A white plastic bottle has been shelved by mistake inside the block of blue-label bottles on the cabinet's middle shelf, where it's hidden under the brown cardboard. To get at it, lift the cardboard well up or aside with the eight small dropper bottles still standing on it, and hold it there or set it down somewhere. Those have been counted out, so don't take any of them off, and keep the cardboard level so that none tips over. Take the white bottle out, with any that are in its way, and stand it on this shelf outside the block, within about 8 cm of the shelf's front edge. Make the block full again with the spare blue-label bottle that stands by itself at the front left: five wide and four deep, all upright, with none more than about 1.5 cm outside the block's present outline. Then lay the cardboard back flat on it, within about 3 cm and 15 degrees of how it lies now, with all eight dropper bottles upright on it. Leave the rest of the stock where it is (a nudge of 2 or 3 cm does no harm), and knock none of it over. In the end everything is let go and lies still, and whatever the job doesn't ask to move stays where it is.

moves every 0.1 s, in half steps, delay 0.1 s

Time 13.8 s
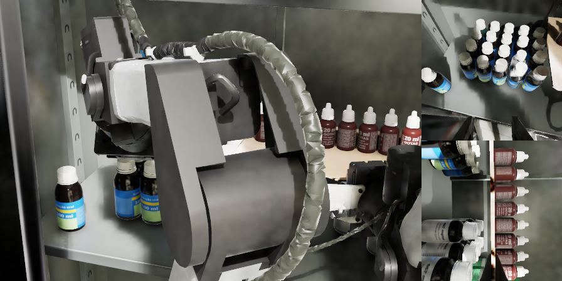C523 R553592438488503599501400503001 L481582436508557582600500491040

R500490500
R500496500
hold
hold
hold
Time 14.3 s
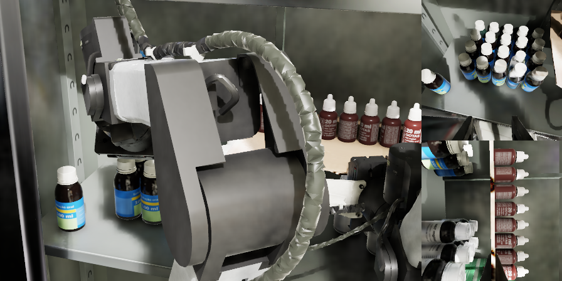C523 R553589438488500599501400500001 L481581436508557582600500490040

hold
R500506502494500499500
R498510500490500499500
R498496500488500499500
R498482502486500500500
R498464504488500499500
R499448510490500499500
R497440510492500499500
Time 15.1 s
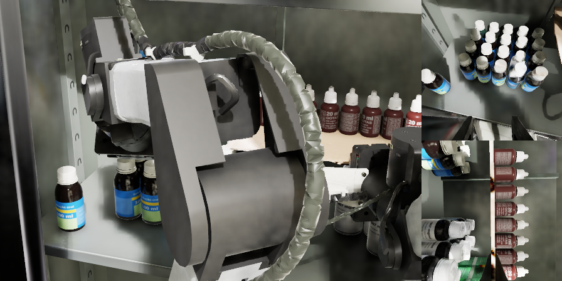C523 R553584437488502599501400502001 L481581436508557582600500490040

R495440509492498499500
R502452504494496499500 L501502510
R508462501494492499500 L504502520500500502500
R528482495494492499500 L515508544500504504500
R541492489496490498500 L522508566501506506500
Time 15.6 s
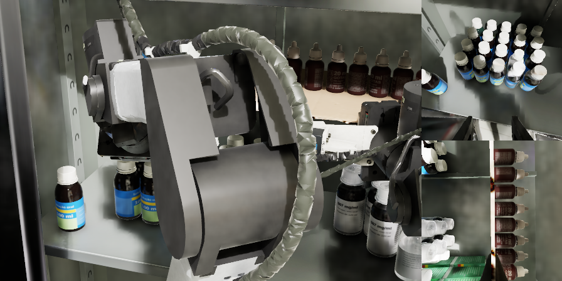C523 R556570436489499599501400499001 L484584438511559580599499487040

R525498491496490500500 L513498557503502506500
R519500492496492500500 L512490563505500505500
R513502492496492500500 L512482569507502505500
R519506492494492501500 L522488582505506505500
R523508493494496501500 L526502583497506504500
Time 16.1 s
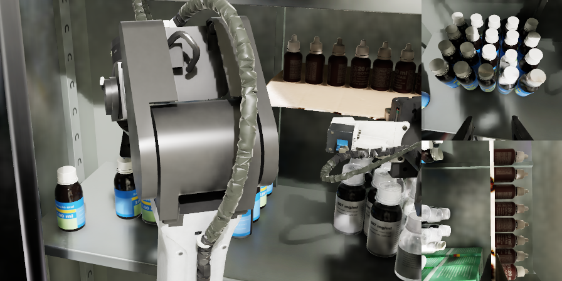C523 R564568434488497599501400497001 L491591449517564575598499479040

R520510496494500501500 L530510579493504505500
R510512499494498501500 L527506571491504505500
R502512500494496501500 L528512565485502506500
R498512500494496501500 L527516559479500509500
R494512501494496501500 L524516547479500507500
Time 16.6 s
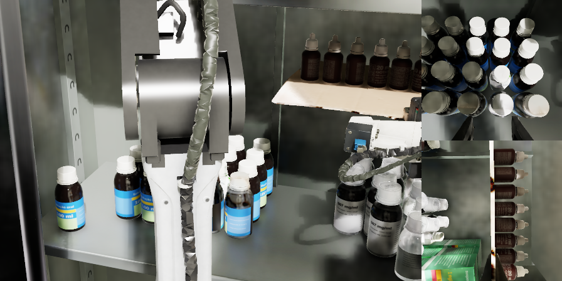C523 R569567433491497600501400497001 L499596463521571567596499471040

R492512503494496501500 L519516538479498507500
R494512503494496501500 L512514531481496506500
R494512503494496501500 L510508529483496506500
R494512503494496501500 L509506523487496506500
R496510502494498501500 L504504516489496505500
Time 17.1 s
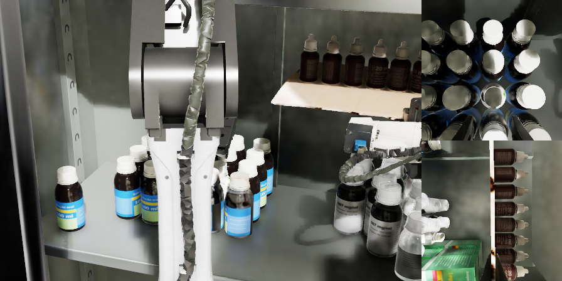C523 R568568433490498599501400498001 L504600470521577560595499468040

R498506502 L501502512492496503500
L500496514494496503500
L500494518
R500494502 L500490520
R500492502 L502492520498496502500
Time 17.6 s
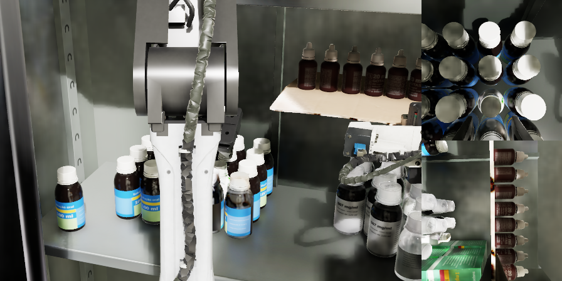C523 R568570433489501599502400501001 L506600473520580557594499467040

R500492502 L500494514
R500492502 L497494510
R500492502 L495494507
R500492502 L493494507
R500494500 L493494507
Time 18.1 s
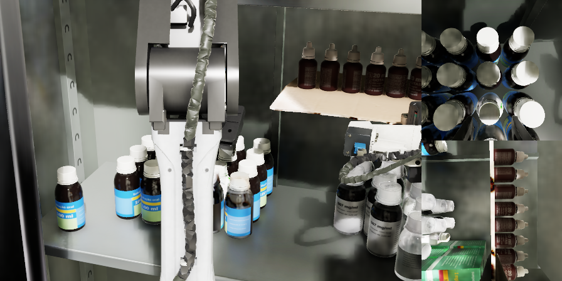C523 R568569433489501599502400501001 L507600474520580557594500467040

L493494507
L495494505
L496498502
hold
hold
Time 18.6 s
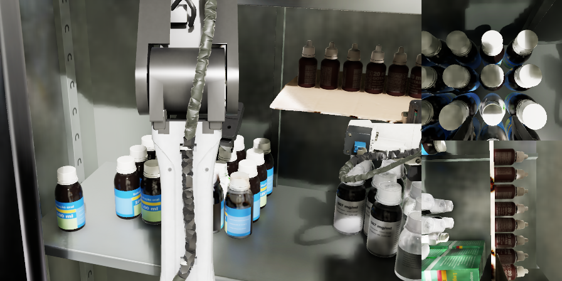C523 R568569433489500599501400500001 L506599475519580557595500469040

hold
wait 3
L500506500498500500500
L500514500494500503500
L500524502490500503500
L500530504490500503500
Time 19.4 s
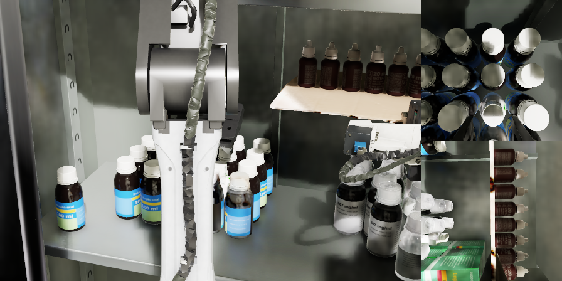C523 R568569433489500599501400500001 L506601475518581556595500469040

L500524502492500503500
L500520500
L500516502
L498510502
L498512502
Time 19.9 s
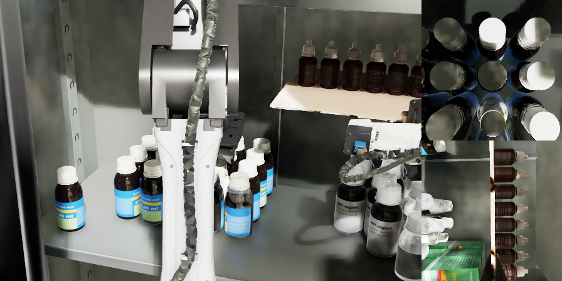C523 R568569433489500599501400500001 L506605476517584552595500469040

L498514502
L500518500
L500524498500500500500
L500524496
L499524494
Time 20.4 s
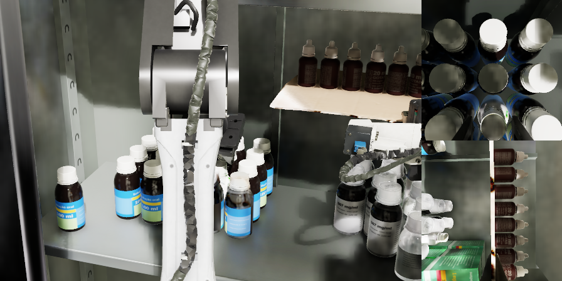C523 R568569433489500599501400500001 L506606476517583553595500469040

L499520494
L499518494
L499518494
L499520494
L499516494
L500510498
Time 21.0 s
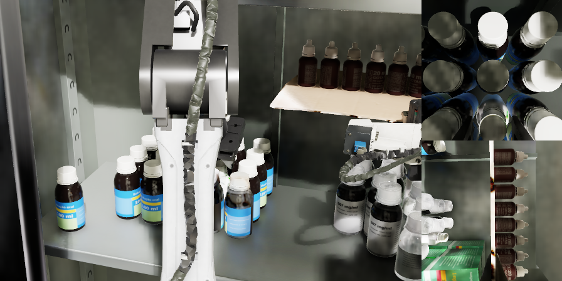C523 R568569433489500599501400500001 L506608476517584552595500469040

hold
hold
hold
hold
hold
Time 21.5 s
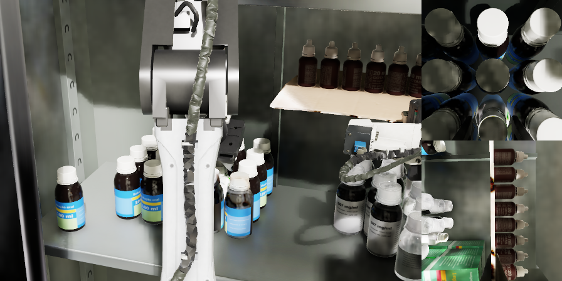C523 R568569433489500599501400500001 L506608476517584552595500469040

L500500498498500500460
L500500498498500500460
L500500498498500500473
L500500498498500500473
L500500498498500500473
L500492502
L501484506500500500490
L499466508508500499490
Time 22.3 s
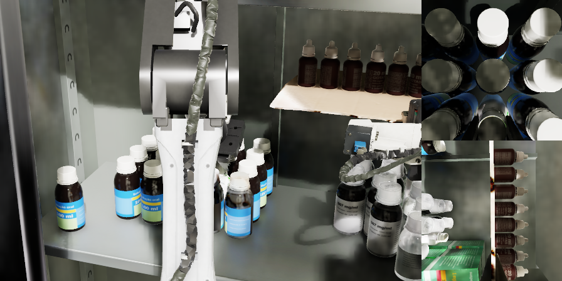C523 R568569433489500599501400500001 L506608476517584552595500469028

L499448510514500500490
L501428508524500499490
L500406504532500500490
L500388502542500499490
L499372506550500500490
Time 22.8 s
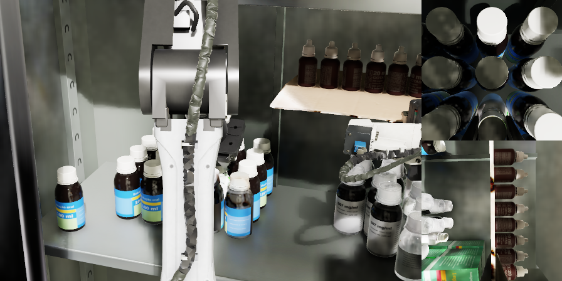C523 R568569433489500599501400500001 L506606474517582554595501469028

L499374510556500499490
L501384510558500499490
L501394506558500499490
L501396506560500499490
L500386504564500498490
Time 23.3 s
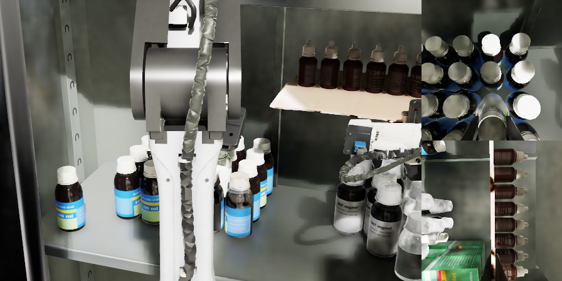C523 R568569433489500599501400500001 L506597471517571569595506470028

L500374502570500500490
L500362496574500499490
L499354490578500499490
L500354486578500499490
L500356484580500498490
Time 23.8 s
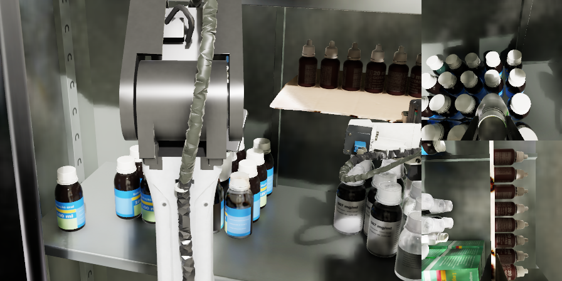C523 R568569433489500599501400500001 L506589466517551585595513473028

L493370479572498495490
L488386471564496494490
L469406459545488490490
L454420449531482486490
L455426461525482487490
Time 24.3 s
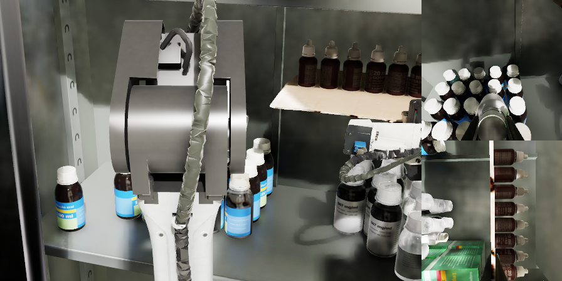C523 R568569433489500599501400500001 L505583459516531594596516478028

L449436458518480486490
L444454450512480484490
L453464457508484487490
L450464452508482487490
L448466450506482485490
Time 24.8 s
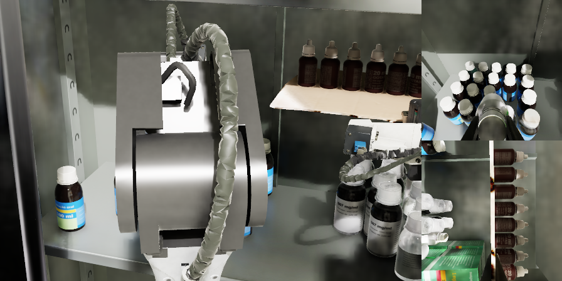C523 R568569433489500599501400500001 L495579450507528596599509491028

L456468457509484489490
L450470456505482489490
L448478454501480488490
L453480457501482490490
L454488471493478491490
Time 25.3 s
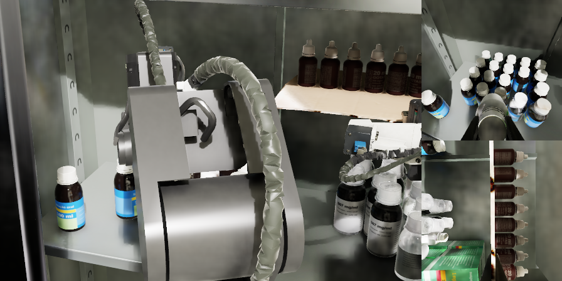C523 R568569433489500599501400500001 L483579441494533594600500506028

L460500487483478492490
L456508503475474491490
L452498516475472493490
L455498524475472495490
L457502525473472495490
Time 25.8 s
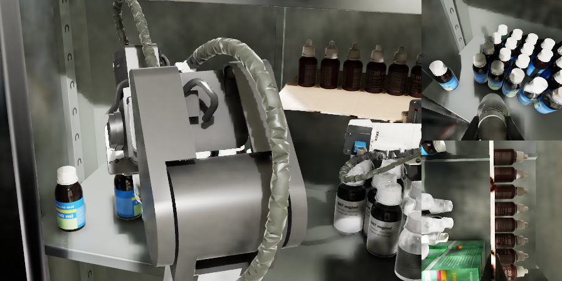C523 R568569433489500599501400500001 L478588441488553584598496517028

L457508525473472493490
L457512527471472493490
L459516527471472493490
L457518527471472493490
L457516531475474495490
